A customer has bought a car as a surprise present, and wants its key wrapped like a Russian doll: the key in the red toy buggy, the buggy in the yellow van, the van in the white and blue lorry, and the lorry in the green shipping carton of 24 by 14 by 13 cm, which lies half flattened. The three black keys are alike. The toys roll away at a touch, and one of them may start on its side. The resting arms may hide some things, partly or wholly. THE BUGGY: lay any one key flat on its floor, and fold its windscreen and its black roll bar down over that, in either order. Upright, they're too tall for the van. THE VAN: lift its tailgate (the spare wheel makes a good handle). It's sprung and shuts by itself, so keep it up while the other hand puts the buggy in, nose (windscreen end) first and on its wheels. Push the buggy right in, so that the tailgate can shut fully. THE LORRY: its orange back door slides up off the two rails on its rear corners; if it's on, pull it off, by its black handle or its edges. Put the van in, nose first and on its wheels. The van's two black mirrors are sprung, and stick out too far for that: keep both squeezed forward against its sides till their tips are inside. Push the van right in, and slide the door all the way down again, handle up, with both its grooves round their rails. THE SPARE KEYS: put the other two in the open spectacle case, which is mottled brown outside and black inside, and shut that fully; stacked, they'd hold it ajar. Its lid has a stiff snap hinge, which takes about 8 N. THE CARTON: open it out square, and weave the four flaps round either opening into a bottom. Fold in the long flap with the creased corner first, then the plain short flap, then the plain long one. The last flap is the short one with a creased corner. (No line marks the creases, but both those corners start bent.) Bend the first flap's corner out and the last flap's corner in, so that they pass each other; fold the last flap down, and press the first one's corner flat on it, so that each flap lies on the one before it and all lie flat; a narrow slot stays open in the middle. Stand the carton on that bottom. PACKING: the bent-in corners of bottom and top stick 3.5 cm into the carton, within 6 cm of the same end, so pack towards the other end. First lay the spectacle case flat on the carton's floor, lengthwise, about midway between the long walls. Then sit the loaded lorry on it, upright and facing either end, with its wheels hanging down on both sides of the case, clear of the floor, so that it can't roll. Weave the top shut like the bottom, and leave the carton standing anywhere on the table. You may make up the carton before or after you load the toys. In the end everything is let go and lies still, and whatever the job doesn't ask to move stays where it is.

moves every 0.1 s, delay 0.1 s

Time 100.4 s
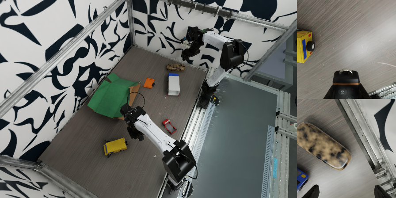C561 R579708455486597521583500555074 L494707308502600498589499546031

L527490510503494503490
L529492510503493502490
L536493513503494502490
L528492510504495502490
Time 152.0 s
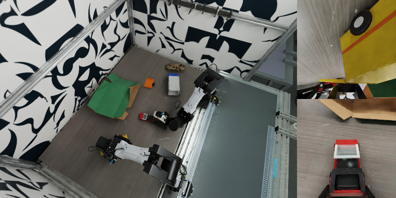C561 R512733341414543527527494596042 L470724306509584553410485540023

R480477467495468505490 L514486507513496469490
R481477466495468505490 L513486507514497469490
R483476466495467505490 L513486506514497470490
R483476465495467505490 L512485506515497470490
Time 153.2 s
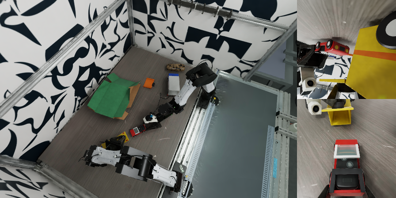C561 R498732326420547461456499590042 L469719308542552574409523535023

R483481481496495506490 L509492503501499492490
R483481485496497506490 L509492503501499492490
R484480487496497506490 L509492503501499492490
R484479487496498506490 L509492503501499492490
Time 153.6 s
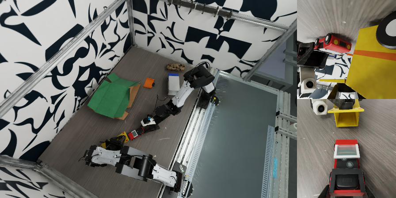C561 R495733323422547458452499588042 L469719308542552574409523535023

R484479487496498506490 L509492503501499492490
R484480487496498506490 L509493503501499492490
R487480488496498506490 L507494502501499493490
R490480489496498506490 L505496501500499495490
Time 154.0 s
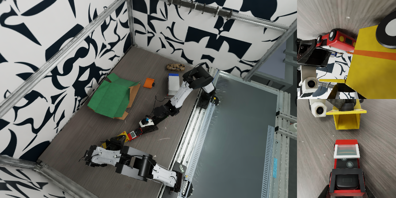C561 R493733321423547458452499588042 L469718308543550576410525535023

R491480491496498506490 L504497500499499496490
R492480491496498506490 L504498500499500497490
R492480491496498506490 L504498500499500497490
R492480491496498506490 L504498500499500497490
R492480491496498506490 L504498500499500497490
R492480491496498506490 L504498500499500497490
R492480491496498506490 L504498500499500497490
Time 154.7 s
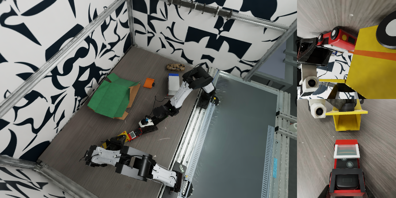C561 R492732321423547458452499588042 L470718308543549576410526534023

R493483493496499505490 L503499500
R495487495497499504490
R497490496498500503490
R497491497498500503490
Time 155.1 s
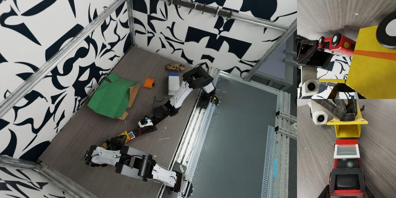C561 R491730320422545456451500587042 L470718308544548576410528534023

R497490497498500503490
R497491497498500503490
R497491497498500503490
R497491497498500503490
R497491497498500503490
R497491497498500503490
R498491497498500503490
R498493498
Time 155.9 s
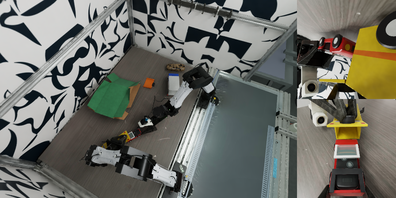C561 R491730319422544456451500587042 L471717308544548576411528534023

R499495499
R499497500
R500497500
R500498500
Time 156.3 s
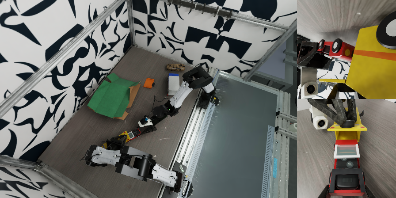C561 R490728319421542455451500587042 L471717308544548576411529534023

R500498500
R499496501
R499495501500501500490
R500495501
R500495501
R500496501
R500496500
R500496500
R500496500
R500496501
R501497501
R501497501
R501497500
R501497500
R501497501
R501497501
R501497501
R501497501
R501497501
R501497501
R500496501
R500495501
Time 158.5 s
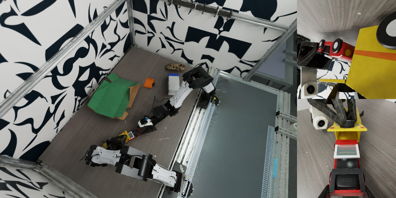C561 R490728319421542455451500587042 L471717308544548576411529534023

R500495501
R499494500
R499494500
R499494500
R499494500
R499494500
R499494500
R499494500
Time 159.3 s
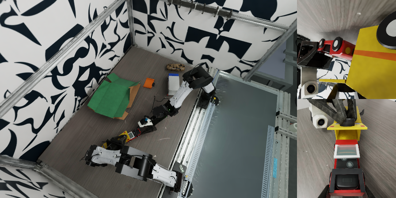C561 R490729319421543456451500587042 L471717308544548576411529534023

R499495500
R500498500
hold
hold
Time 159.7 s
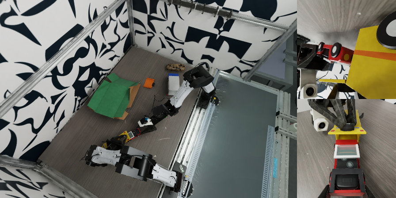C561 R490727319421542455451500587042 L471717308544548576411529534023

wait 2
R497501500
R494501499
R487502495
R482504491
R480509489
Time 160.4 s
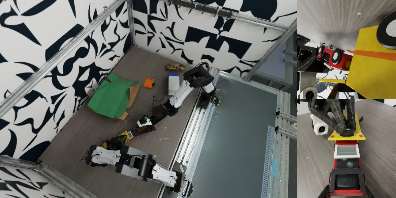C561 R489725318420541455451500587042 L471717308544548576411529534023

R479516489
R478515488
R478513488501501499490
R478512488
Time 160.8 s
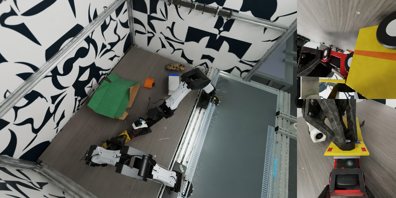C561 R481725315421542456451500587042 L471717308544548576410529534023

R477511488
R478510489
R480510490
R484510491
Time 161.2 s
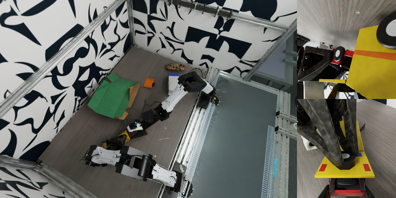C561 R475726312420542457452499588042 L470717308544548576410528534023

R489510494
R490510495
R490510495
R489510494
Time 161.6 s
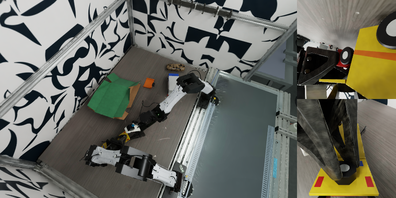C561 R472727310420543457452499588042 L470717308544548576410528534023

R491510495
R491510495
R490510494
R491510495
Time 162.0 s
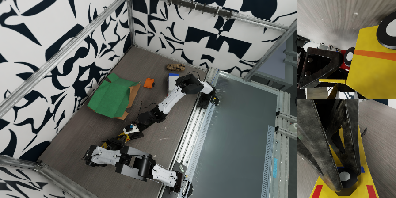C561 R470727309421543457452499588042 L470718308544548576410528534023

R493509496
R494507497
R495507497
R495507497
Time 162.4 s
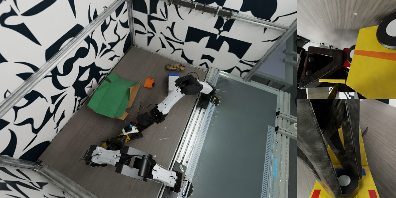C561 R469728309421544457452499588042 L470718308544549576410528534023

R495507497
R494507498
R494507498
R496505498
R497504498
R497504498
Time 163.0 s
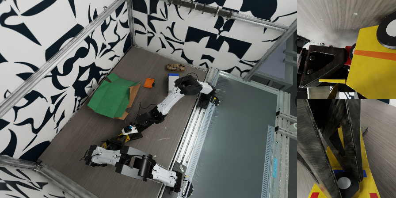C561 R469728308421544457452499588042 L470718308544548576410528534023

R497504499
R497504499
R497504498
R497504498
R497504498
R497504499
R497504499
R497503499
R497503499
R497503499
R497503499
R498503499
R498503499
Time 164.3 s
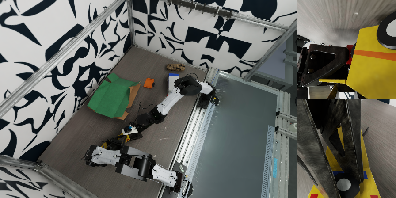C561 R468729308421543457452499588042 L470718308544548576410528534023

R498502499
R499502500
R499502500
R499502500499500501523
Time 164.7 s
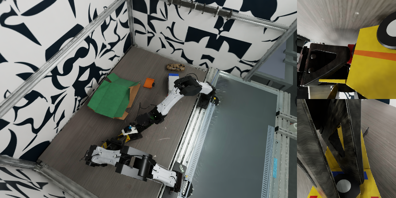C561 R468729308421543457452499588042 L470717308544548576410528534023

R499502500499500501523
R499502499499500501517
R499502499 L498500501
R499502499 L498500501
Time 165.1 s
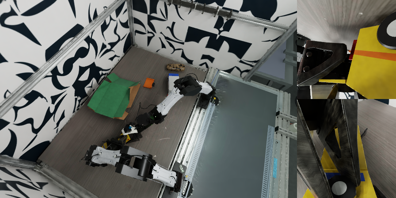C561 R468729308420543457452499588064 L471717308545548576411529534023

R499502499 L498500501
R511500505 L498500501
R522499511 L498501501
R533497517500500499500 L497499500
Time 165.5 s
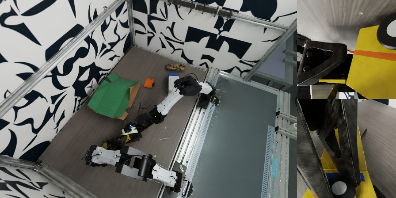C561 R469729309420541457452499588064 L471717308545548575411530534023

R540494521501500497500 L496498500
R541484522502500496500 L494496499
R542482523503500494500 L494495499502499501490
R540486522504500492500 L493495499
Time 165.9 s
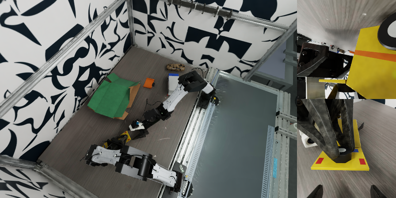C561 R477727313420541457452499588064 L472718308546548575411530535023

R541493523505500489500 L492495499502499502490
R543503523507500486500 L491495500502498503490
R543511523508500485500 L491494500502498503490
R540515521508500485500 L491494500502498503490
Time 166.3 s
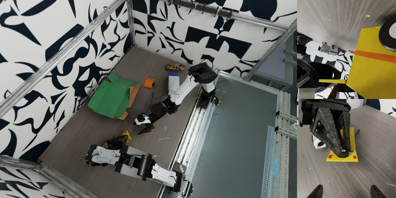C561 R487715319420541457452499588064 L472718308547547575412532535023

R532520518507500486500 L491494500502498503490
R525524514507500487500 L491494500502498503490
R520526511506500488500 L491494500502498503490
R519526510506500489500 L494496502498499509490
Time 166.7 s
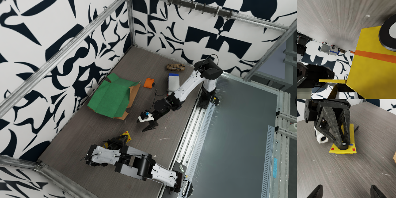C561 R492713321421545458452499588064 L472718308547547575412532535023

R517523509505500490500 L496498504495500516490
R517522509505500491500 L499501504491500522490
R517522509505500491500 L500501503488500526490
R517521509505500491500 L497504503487499529490
